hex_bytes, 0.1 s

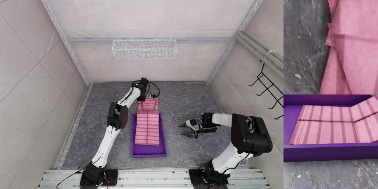R 257 721 296, -94 33 4, 4 -1 100, 47. L 4 776 614, 9 90 42, -11 43 -90, 17. Camera 801, 0 77 64, 100 0 0

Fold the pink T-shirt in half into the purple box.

8008008008008008007C77FF8047FA800800800EE3
